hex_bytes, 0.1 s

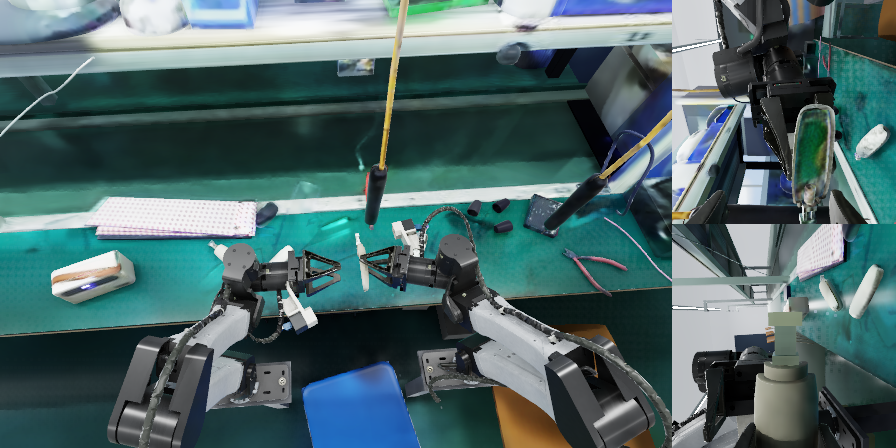R 61 720 297, -96 15 23, 14 99 -4, 34. L -5 693 265, 100 1 7, -1 100 -2, 57. Camera 895, 0 88 48, 100 0 0

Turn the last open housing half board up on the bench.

7EF7ED81D8267E981BABD80080080080080080061E
